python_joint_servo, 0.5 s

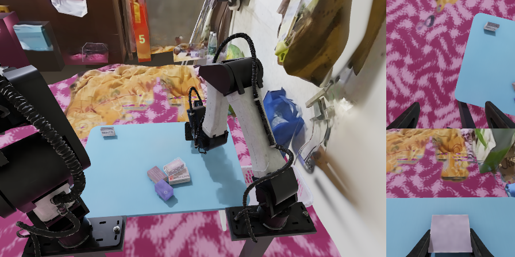R joints 24 135 44 57 21 12, 440 -98 26, 85 -1 -52, 0 -100 1, 42. L joints 42 61 56 -62 12 24, 197 361 268, 42 11 -90, 26 -97 0, 79. Camera -255 11 649, 74 -10 -67, -10 -99 4
right.servo_j([0.423, 2.361, 0.774, 0.998, 0.361, 0.218])
right.gripper.move(0.042)
left.servo_j([0.737, 1.058, 0.981, -1.086, 0.206, 0.427])
left.gripper.move(0.079)

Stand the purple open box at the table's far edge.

right.servo_j([0.420, 2.348, 0.774, 0.997, 0.350, 0.218])
right.gripper.move(0.075)
left.servo_j([0.678, 1.072, 0.976, -1.060, 0.166, 0.465])
left.gripper.move(0.045)
